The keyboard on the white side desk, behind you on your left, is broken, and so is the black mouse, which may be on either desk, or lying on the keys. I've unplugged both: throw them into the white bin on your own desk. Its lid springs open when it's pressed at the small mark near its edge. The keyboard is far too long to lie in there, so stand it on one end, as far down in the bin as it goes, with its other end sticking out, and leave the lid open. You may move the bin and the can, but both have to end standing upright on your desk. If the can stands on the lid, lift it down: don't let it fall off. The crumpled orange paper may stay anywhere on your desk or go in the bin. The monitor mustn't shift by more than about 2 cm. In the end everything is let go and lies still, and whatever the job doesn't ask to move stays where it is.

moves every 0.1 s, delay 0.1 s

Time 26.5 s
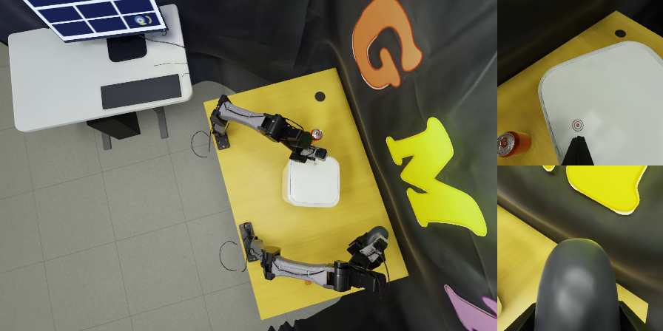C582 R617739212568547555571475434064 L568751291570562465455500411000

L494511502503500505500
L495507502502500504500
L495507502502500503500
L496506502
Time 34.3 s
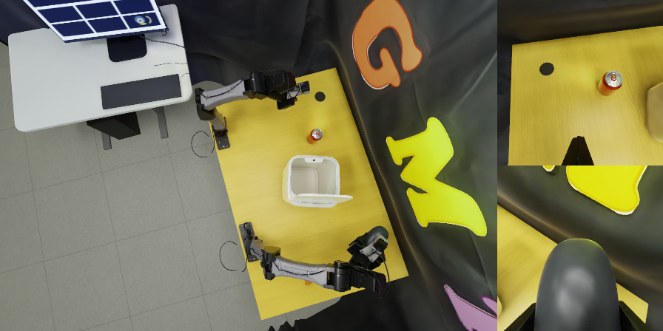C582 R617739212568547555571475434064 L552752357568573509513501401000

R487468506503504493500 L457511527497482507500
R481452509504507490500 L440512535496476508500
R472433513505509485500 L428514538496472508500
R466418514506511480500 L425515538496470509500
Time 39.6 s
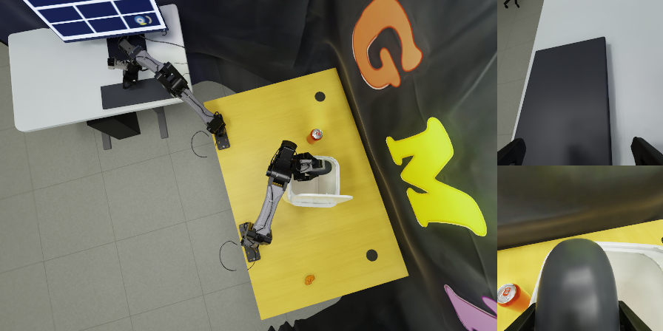C582 R570754282590543503503501400064 L331815410430560462479533592091

R502497492498503497500 L495506500497499502500
R502500495498502498500 L495506500497499502500
R502499496498502498500 L496506500498499502500
R502497497499502498500 L496506500
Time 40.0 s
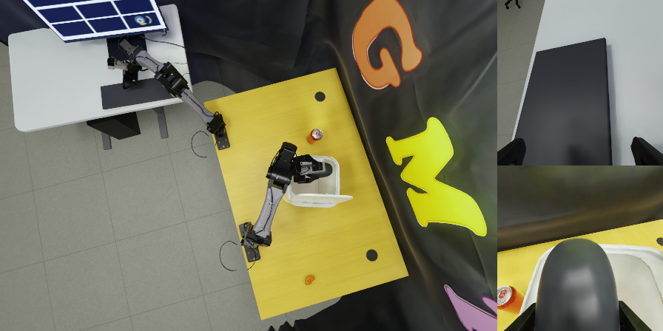C582 R570753280590543502502500400064 L331815410429560462478533592091

R502496497499502498500 L496506501
R502497497499502498500 L497506500
R502496497499502498500 L497506500
R502496497499502498500 L497506500
R502496497499502498500 L497507500
R502496498499502497500 L497506500
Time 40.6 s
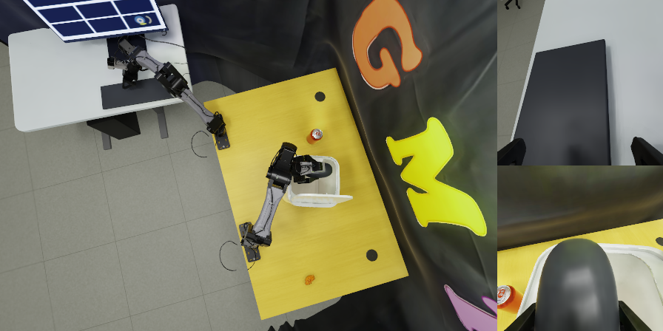C582 R570754279590543501502500400064 L330815410429560462478532592091

R502496498499502497500 L497507500
R502496498499502497520 L497506500
R502496498499502498520 L497507500
R502496498500501498512 L497506500
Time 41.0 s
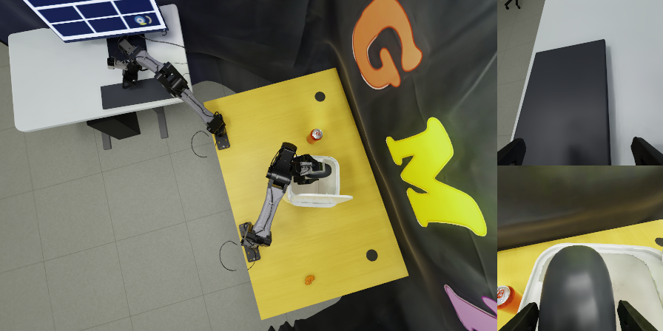C582 R570754279590543501502499400070 L330815410429560462478532592091

R502497499 L497506500
R502497499 L497506500
R502498499 L497506500
R502499500 L497507500
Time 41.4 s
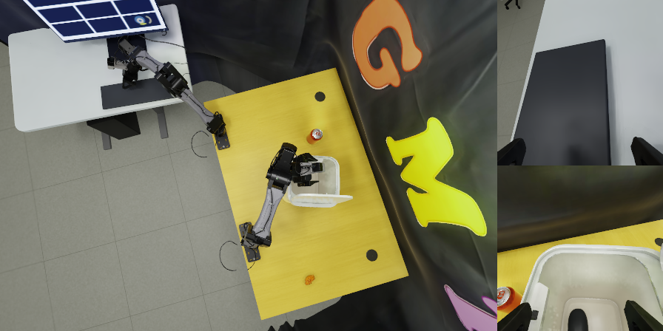C582 R570753279590543501501500400083 L330815410429560462478532592091

R502500500 L497506500
R502500501 L498503500
R502500501 L498499501
R502500501 L498498501
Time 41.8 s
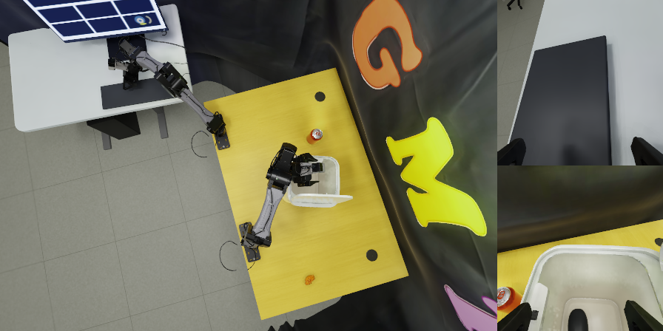C582 R570753279591542501501500400083 L330817409429559461477534591091

R502500501 L499499501
R502500501 L498498501
R502500501 L499499501
R502500501 L498499501
R502501501 L499499501
R502501502 L499499501
R501502502 L499499501
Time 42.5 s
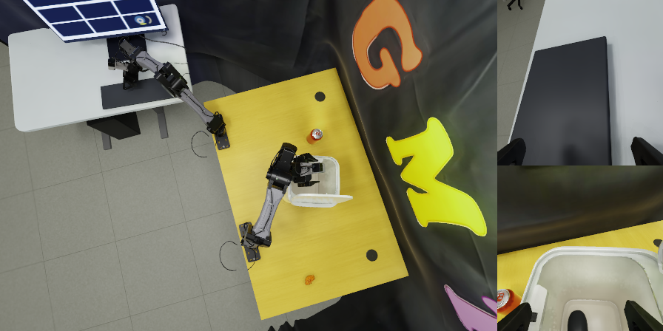C582 R570752278591541501501500400083 L330817409429559461477534591091

R501502502 L499499501
R501502502 L499499501
R501502502 L497508499
R501502502 L495516498
R501502502 L496527497
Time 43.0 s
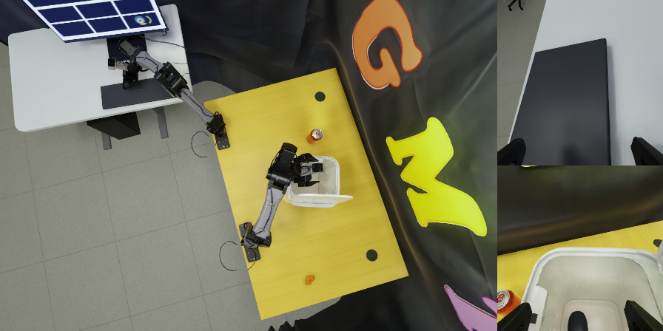C582 R570752278591541500500500400083 L330817410429558461477533591091

R501502502 L499538495
R500502502 L501540495497500497500
R500502502 L501536496497500497500
R500502502 L501523498
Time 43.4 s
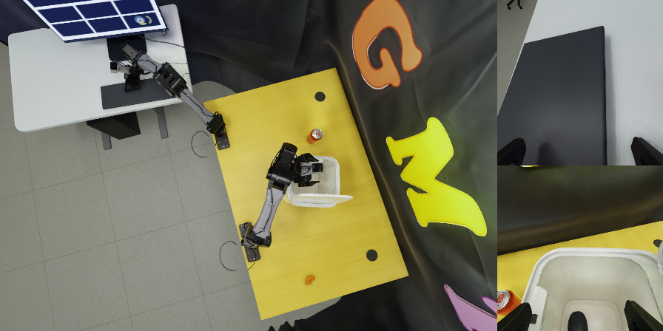C582 R570752278591541500500500400083 L328825409428558461476532592091

R500502502 L502516497
R500502502 L506516487498501497500
R500502502 L508516478498501496500
R500502502 L512516470497501495500
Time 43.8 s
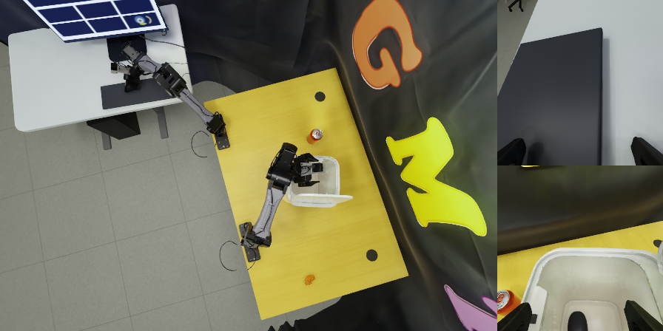C582 R570752278591541500500500400083 L327826410426555461473529592091

R500502502 L513514463496502492500
R500502502 L513514459495502490500
R500502501 L513514460495502490500
R500502501 L514513461495500489500
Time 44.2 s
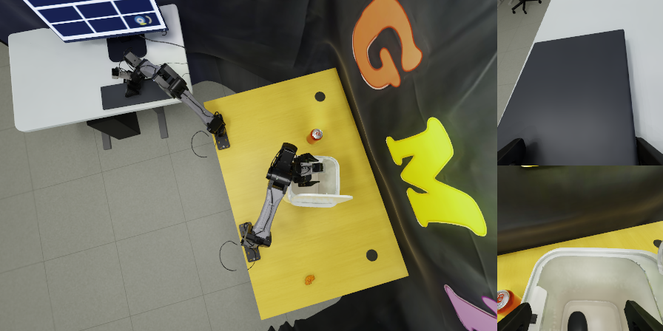C582 R570752278591541500500500400083 L328826403425553461471527592091

R500502501 L516513458494498489500
R500502501 L517513454494496488500
R500502501 L518513451494495488500
R500502501 L519512450494494488500
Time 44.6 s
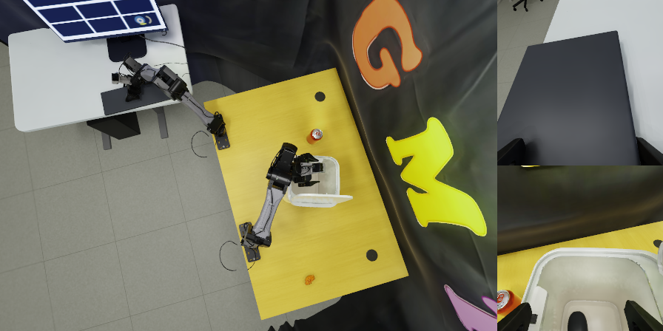C582 R570752278591541500500500400083 L328826396425553460469525592092

R500502501 L520512448493493489500
R500502501 L520512446493492489500
R500502501 L520512445492491489500
R500502501 L519512452491492489500
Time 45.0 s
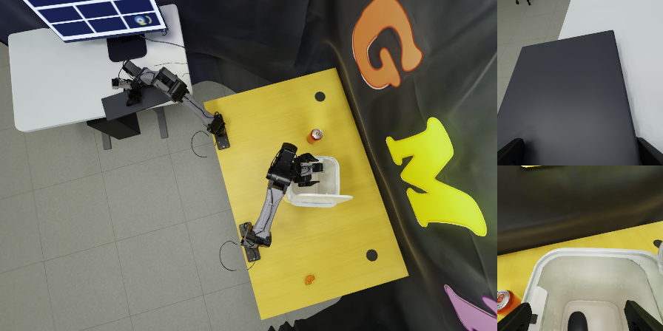C582 R570752278591541500500500400083 L329827389427555459466523591092

R500502501 L518512459491494489500
R500502501 L516508471491495489500
R500502501 L515506478491495489500
R500502501 L514504483491495489500
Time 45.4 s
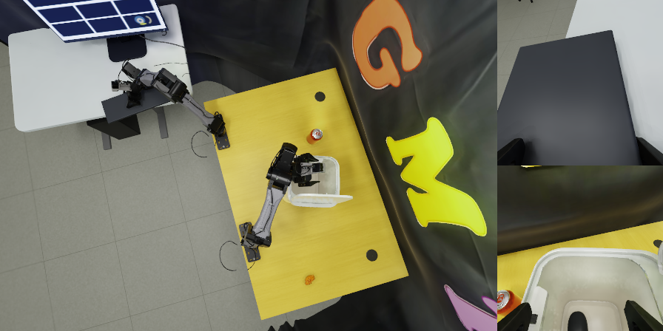C582 R570752278591541500500500400083 L329827387428555458464522591092

R500502501 L512503488491495490500
R500502501 L510503493492496492500
R500502501 L510504496493497493500
R500502501 L510503498494498494500
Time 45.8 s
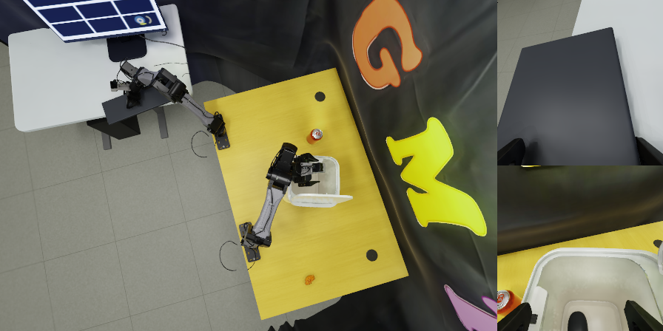C582 R570752278591541500500500400083 L330826386432557454463527589092

L509502499495498495500
L508501501495498495500
L507500503496498496500
L507501502497499496500
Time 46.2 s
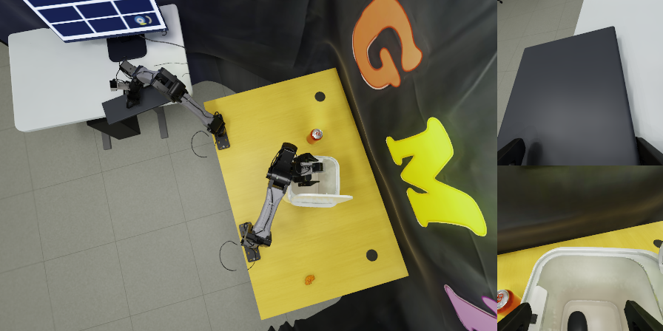C582 R570753279591541500500500400083 L330826386434557451462530587092

L508502501497500496500
L509503501498500496500
L508503501498500497500
L507503501498500497500
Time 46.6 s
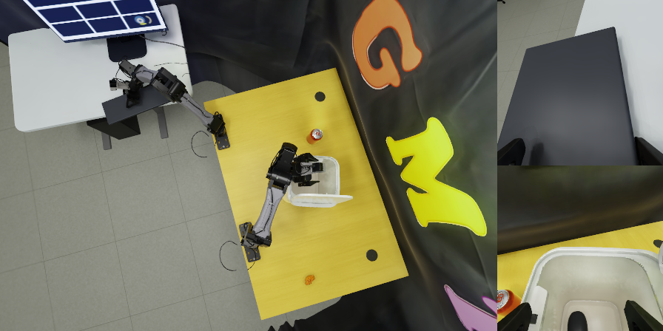C582 R570752279591541500500500400083 L330825386435557450461532587092

L507502501498500497500
L507502502498500497500
L507503502498500497500
L507502502498500497500
L507502502498500497500
L507502502499500497500
L507502501499500497500
L507503502498501497500
L506503501498501497500
R493498504501499499500 L508509497498501497500
R486496507502498499500 L509516493498501497500
R474493513504496498500 L511517485498501497500
R462490517506495497500 L513517477499501496500
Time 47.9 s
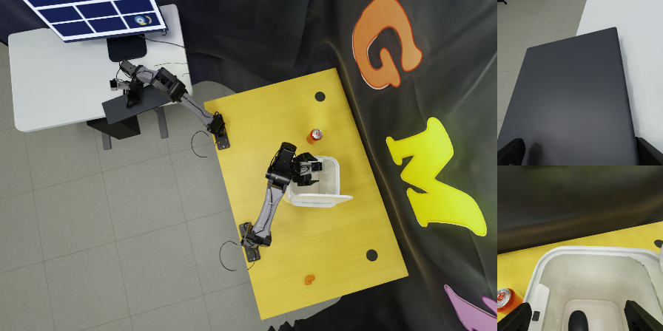C582 R569752280591541502502500400083 L330826386434555450459530586092

R451487515507493497500 L517516474498502493500
R445485509508493497500 L519516467497502490500
R443484495508492499500 L521515462495501487500
R442483481508492500500 L523515456493499486500
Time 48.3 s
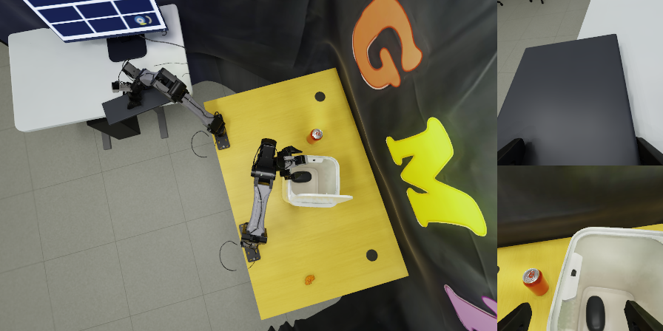C582 R552752289591539515514505401083 L330826385429553453458522588092

R446484461508492502500 L521515461492499486500
R451485448508492504500 L520515466491499486500
R461489437507492505500 L519515471491499486500
R468494433506492506500 L519515471491499486500
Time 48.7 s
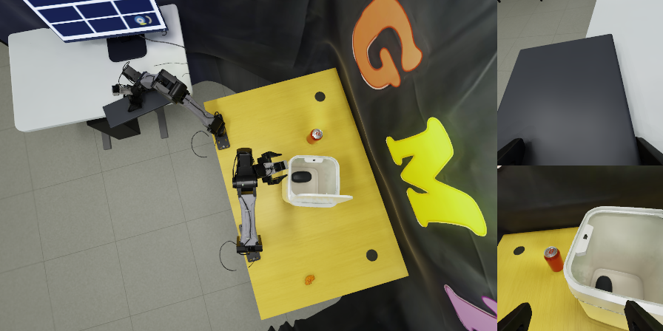C582 R535751285588540527525511404083 L331826382429554454458521588092

R478501430503492508500 L510506499491499486500
R485504429502492509500 L501497528491499486500
R494509428499493510500 L499487534492498488500
R499512428498493510500 L505482531495498492500
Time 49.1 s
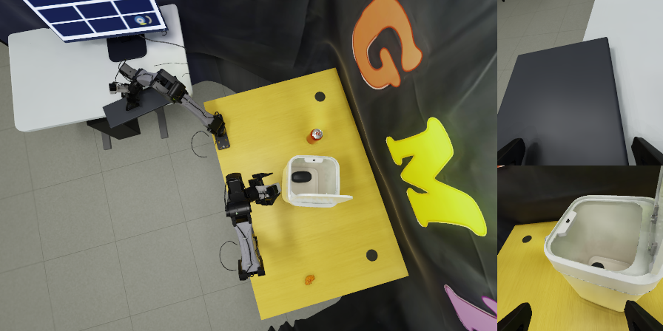C582 R526750263582542539534518408083 L327824385433556451458526587092

R505516430495494510500 L519470512500496494500
R507519431493494511500 L518458496505492498500
R511522437489496511500 L515461482513493500500
R514526441486497511500 L513461475521497503500
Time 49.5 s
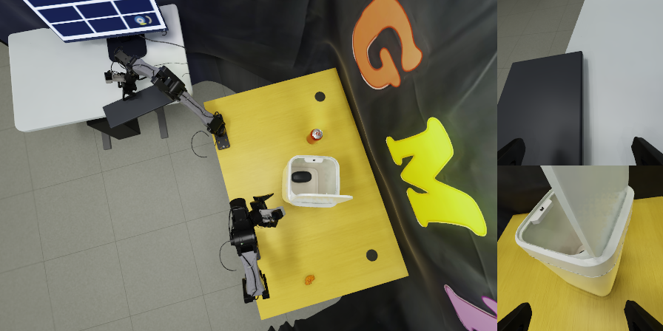C582 R529753243576549543537522410083 L328817393434557451456524587092

R513528450482498512500 L511466467528500504500
R508529459482497512500 L505467467534502508500
R505527468483496512500 L499474472538504511500
R502529475484495513500 L497482477539507512500
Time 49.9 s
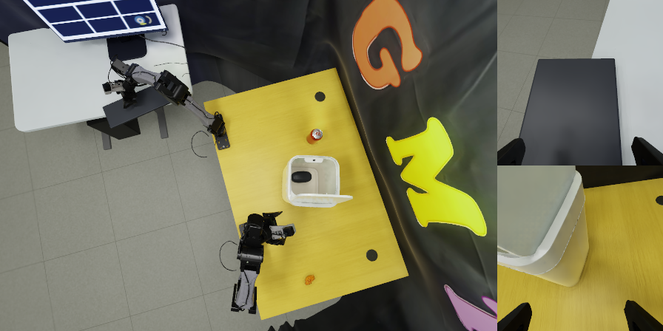C582 R536758227574559532528516405083 L331812381436564457452510587092

R503524478488496512500 L497488481539509513500
R505519481492496510500 L496487483539511515500
R508513484497497507500 L495485487539512517500
R511509487501497504500 L494482490539512519500
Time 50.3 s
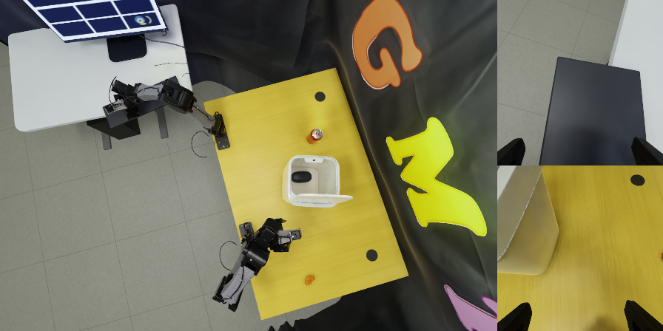C582 R541767216567573512519499402083 L333815363432571480451476584092

R513504489504497501500 L492481496539513520500
R514500490505497498500 L492482500539514521500
R514496490506497495500 L492483506538514522500
R513493489506497493500 L492484509538515522500
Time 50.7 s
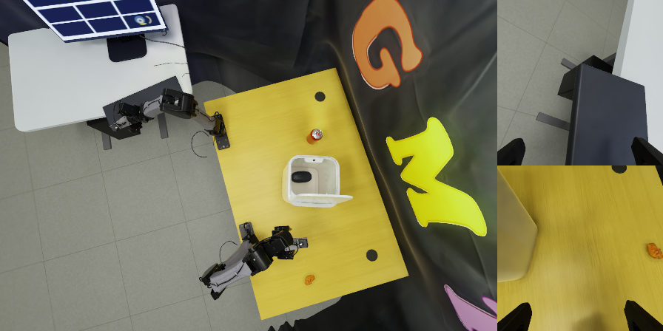C582 R546771207565576504510497401083 L332821353425566503455446571092

R512492488506497492500 L492487513537516522500
R512490488506497491500 L493495514536517520500
R510490493505495491500 L497502514536517518500
R509489498505494491500 L499500515535517518500
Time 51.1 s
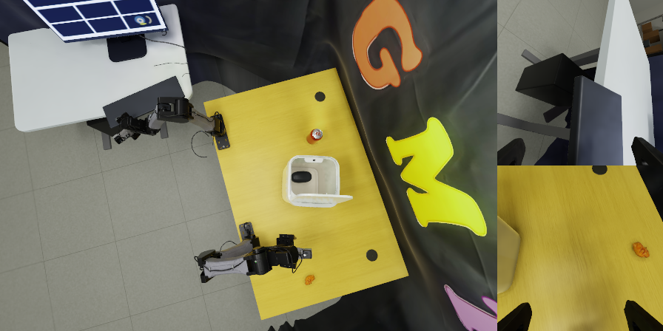C582 R549772197566575498501497400083 L329825349416549525468419550092

R506488506504492491500 L500493517534518519500
R504488509504492492500 L502488517533518520500
R502488511504493493500 L504484518530518519500
R501489510504494493500 L505481518526517518500
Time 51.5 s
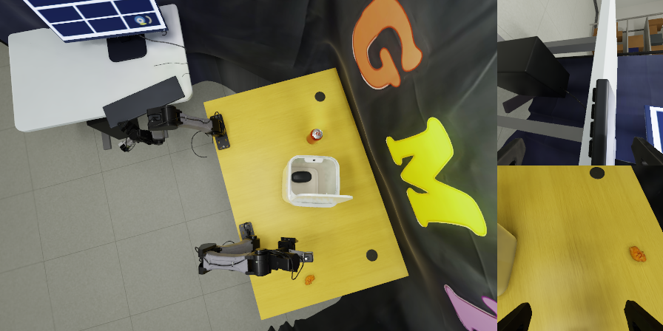C582 R551772195568574500502497400083 L328833348414532540477406526092

R501489509505495493500 L503474517520516517500
R501489509505496493500 L502470516515514516500
R501489508504497494500 L503470514509512514500
R501489509504496494500 L505475512505510510500
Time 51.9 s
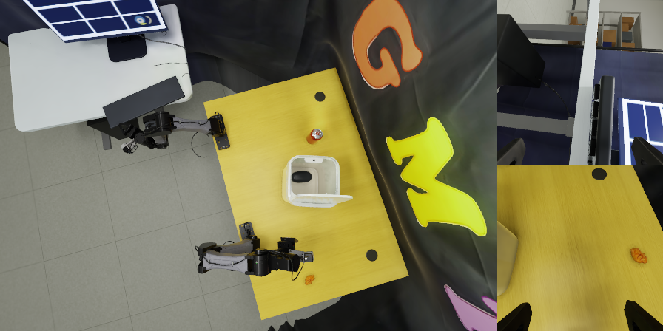C582 R551772195568573501504497400083 L327835350415512551488401503092

R501490508504497494500 L506480510502509508500
R501489508504497494500 L506485509501508506500
R500490508504497494500 L506487509500508505500
R501489508504497494500 L506489508500507505500
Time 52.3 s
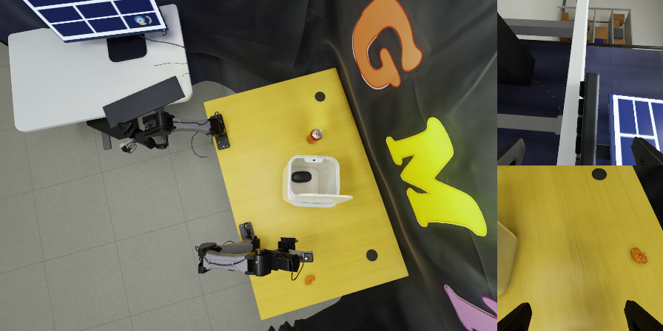C582 R551772195568573501504497400083 L327832351416507553491400500092

R501489508504497494500 L506489508500507505500
R500490508504497494500 L505489508500507505500
R501489508504497494500 L506490508500507504500
R501489508504497494500 L505491508499507504500
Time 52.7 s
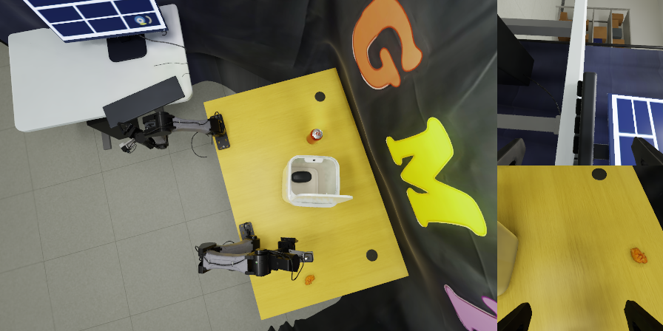C582 R551772195568573501504497400083 L327832351416507553492400499092

R501490508504497494500 L506491508499507504500
R501490508504497494500 L506491508499507504500
R500489508504497494500 L506491508499507504500
R500489508504497494500 L506491508499507504500
R500490508504497494500 L506491508499507504500
R501489508504497494500 L505491507499506504500
R501489508504497494500 L504492506499505503500
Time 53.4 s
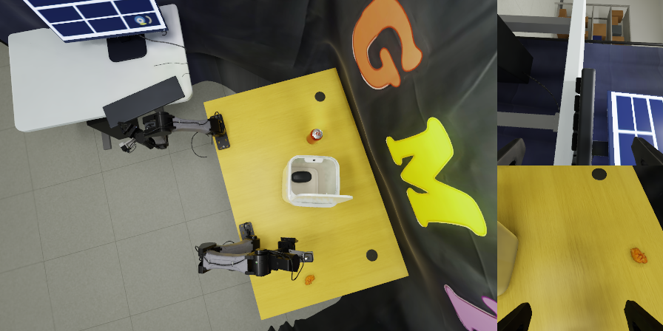C582 R551772195568573501504497400083 L327831352417506556493400500092

R501489508504497494500 L502494504500503503500
R500490508504497494500 L501495502500502502500
R501489508504497494500 L501495502
R500490508504497494500 L501497502
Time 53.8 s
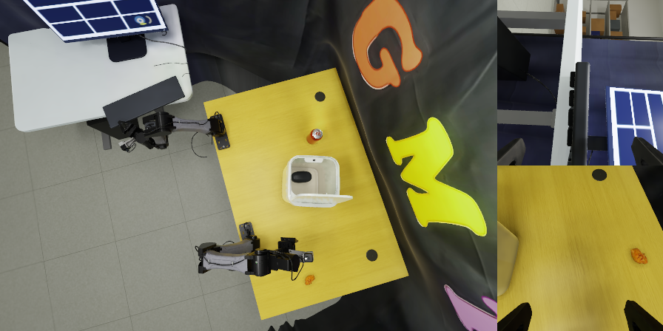C582 R551772195568573501504498400083 L328830353418504558495400500092

R501491507504497495500 L500497501
R501492507504497495500 L500497501
R501492507504497495500 L500497501
R500492507503497496500 L500497501
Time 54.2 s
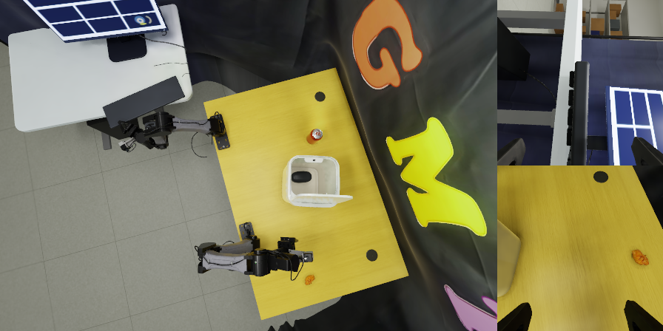C582 R551772196569572502505498400083 L328830353418504558495400500092

R500492506503498496500 L500497501
R500493506503498496500 L500497501
R500493505503498496500 L500497501
R500493505503498496500 L500497500
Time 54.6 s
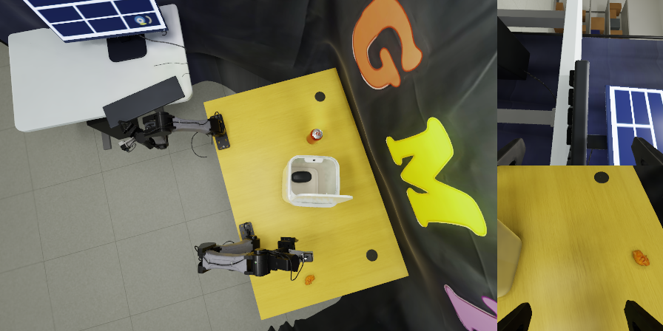C582 R551772196569572502505499400083 L328830353419504558495400500092

R500493505503498496500 L500498500
R500493506503498496500 L500498500
R500493506503498496500 L500498500
R500493506503498496500
R500493505503498496500
R500493505503498496500
R500493505503498496500
R500493506503498496500
R500492506503498496500 L498499505500504500500
R500493505502498496500 L496499510500509500500
R501494504502498497500 L494500516500514500500
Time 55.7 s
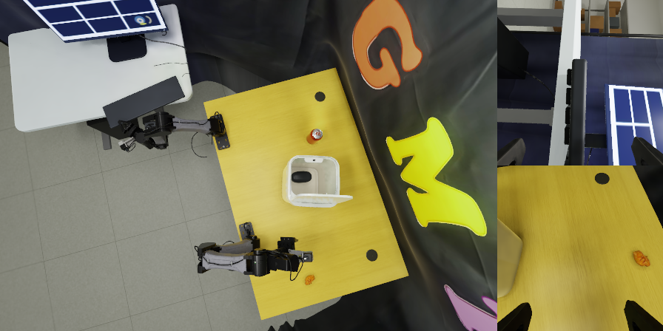C582 R551771196570572503505499400083 L328829354420503560496400500092

R501494504502499497500 L495507520500517498500
R501494504502498497500 L497517524500519494500
R501494504502498497500 L499526526500520490500
R501494504502499497500 L500527526500520489500
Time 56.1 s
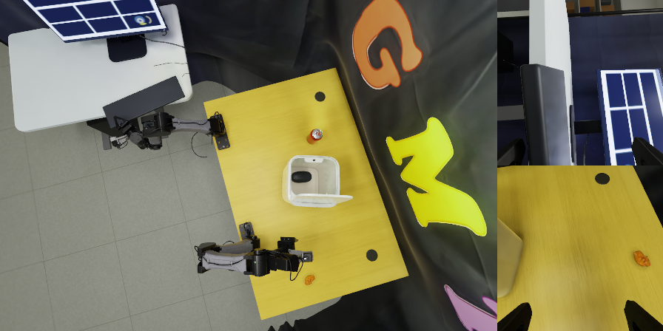C582 R551771196570572503505499400083 L324823358430498571505400502092

R500494504502498497500 L500526527501520489500
R501494504502499497500 L501525526501518490500
R501494504502499497500 L502526524501516489500
R501494504502499497500 L504525517501511489500
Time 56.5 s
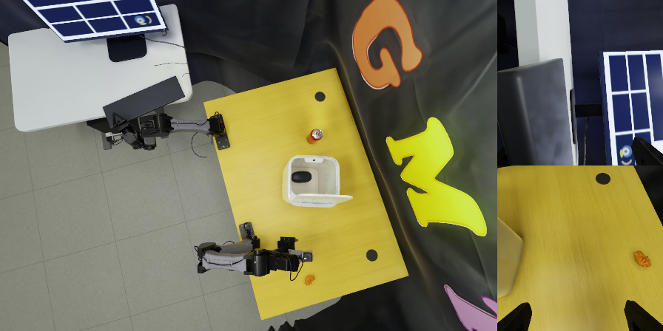C582 R551771197570572503506499400083 L322823362441498581506400502092

R501494503502499497500 L504523512501507489500
R501494503502499497500 L504522508501504490460
R501494503502499497500 L502522507501503490460
R501494504502499497500 L501521506501502491460
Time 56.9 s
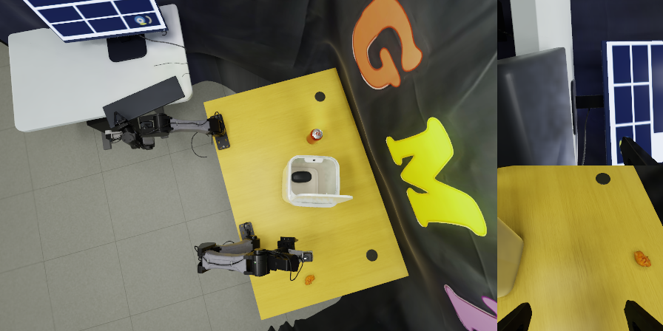C582 R551771197570572503506499400083 L323825365448500586503400502063

R501494504502498497500 L501517506501502493460
R500494503502499497500 L501510506501502495460
R500494503502499497500 L501507506500502497476
R500494503501499497500 L500506506500502497481
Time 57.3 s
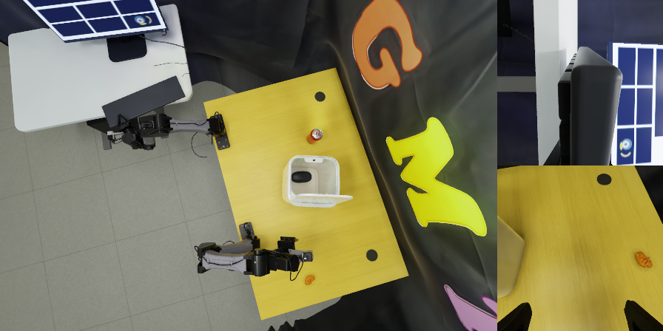C582 R551771197570571504506500400083 L323828365448502586499400501020

R500495503501499497500 L500506506500502497481
R500495502501499497500 L500506506500502497481
R500495502 L501494506500502497490
R500496502 L501481506500502497490
R500496502 L501462506500502497490
R500496502 L502442507
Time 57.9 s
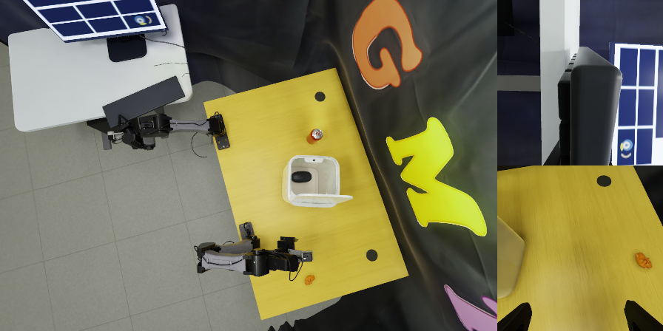C582 R551771197571571504506500400083 L323829365448503586497400502020

R500496502 L508425509
R500496502 L514419512502503499490
R500496502 L525430517503503497490
R500496502 L534445521503503493490
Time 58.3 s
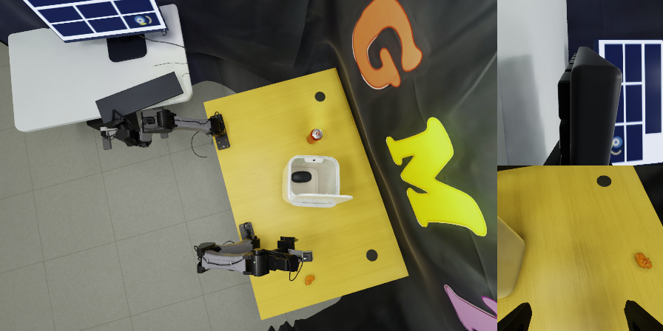C582 R551771197571571504506500400083 L324810367449502586503400504020

R500496502 L546457527503504490490
R500496502 L553458531503504490490
R500496503 L559453533503505492490
R500496502 L562450534503504494490
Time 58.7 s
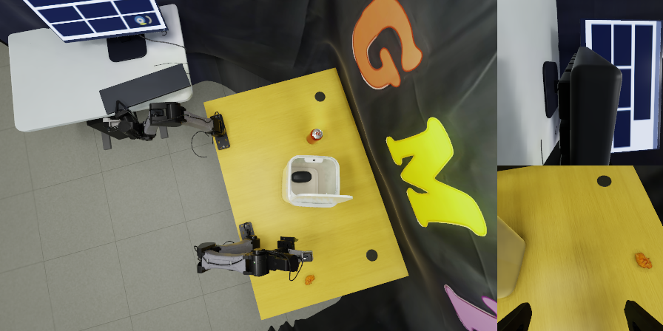C582 R551771197571571504506500400083 L338798374454503589501400504020

R500496502 L556454530503503495490
R500496502 L550462526503502493490
R500496502 L536474518503500491490
R500496502 L527484512503498489490
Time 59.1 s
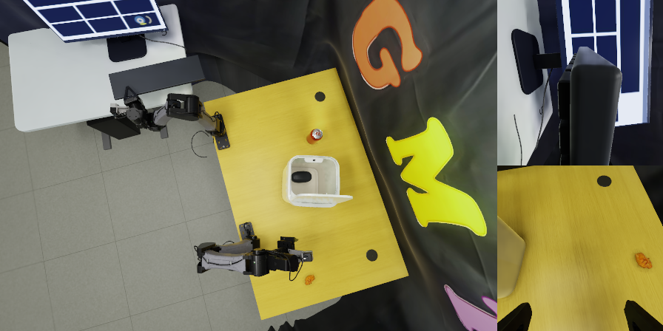C582 R551771197571571504506500400083 L356782385462501592506400504020

R500496502 L514504505502496489490
R500496502 L505519501502495489490
R500496502 L500520499502495489490
R500496502 L498513499502495491490
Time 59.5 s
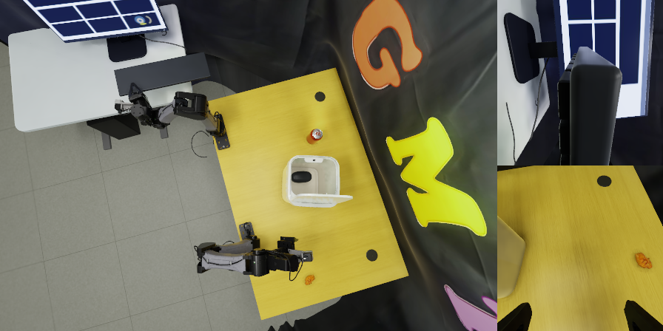C582 R551771197571571504506500400083 L362782387463502593503400504020

R500496502 L497508499502496493490
R500496502 L497507499502496493490
R500496502 L497507499502496493490
R500496502 L497507499502496494490
R500497502 L497507499502496493490
